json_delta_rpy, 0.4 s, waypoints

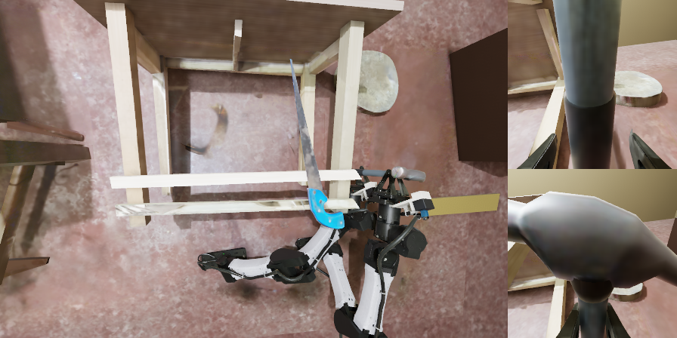R 354 -328 375, 97 -23 -6, -24 -97 -10, 22. L 359 -313 202, 99 -16 -5, -16 -98 -11, 65. Camera 463 147 944, -8 -11 -99, -11 -99 12

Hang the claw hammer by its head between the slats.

{"right": {"position": {"x": 0.0, "y": 0.0, "z": 0.1}, "rotation": {"roll": 0.0, "pitch": 0.1, "yaw": 0.1}, "grip": 0.00}, "left": {"position": {"x": 0.0, "y": -0.7, "z": -0.4}, "rotation": {"roll": -0.2, "pitch": 0.0, "yaw": -0.2}, "grip": 0.68}}
